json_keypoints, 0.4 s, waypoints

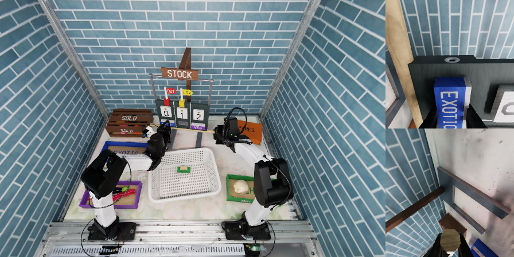R 462 -186 163, 71 32 -62, -68 10 -73, 18. L 478 79 212, 99 -14 0, 0 0 100, 33. Camera -126 -51 893, 64 -1 -76, -1 -100 1
{"right": {"points": [376.1, -223.9, 237.9, 474.8, -187.7, 176.9, 448.9, -184.1, 149.1]}, "left": {"points": [359.4, 95.8, 211.7, 478.2, 78.9, 238.5, 478.3, 78.8, 185.2]}}

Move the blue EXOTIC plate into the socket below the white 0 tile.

{"right": {"points": [375.5, -224.6, 237.0, 486.7, -189.6, 188.9, 433.1, -182.2, 133.2]}, "left": {"points": [361.5, 96.5, 214.3, 480.3, 78.7, 246.9, 480.1, 79.0, 180.8]}}
